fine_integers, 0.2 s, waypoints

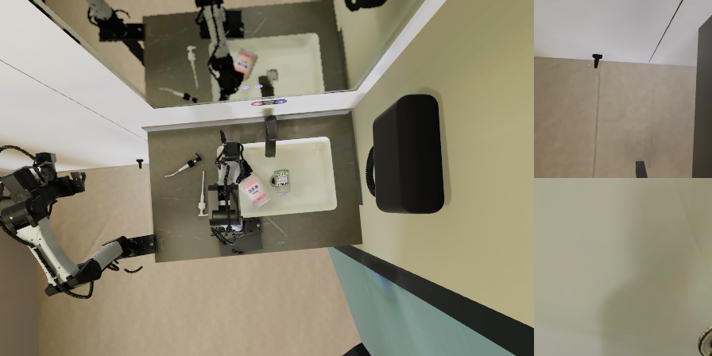R 227 -291 95, -9 -15 -98, 42 -90 10, 23. L 281 271 437, 48 0 -88, -2 -100 -1, 94. Camera 66 -374 1445, 10 -1 -100, -17 -98 0
22676,-29064,9480,29361,6340,-1884,2298,28069,27098,43703,-30354,309,-7733,9400

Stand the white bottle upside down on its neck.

23273,-29259,10336,29248,6292,-1677,0,28059,27097,43707,-30353,309,-7734,9400
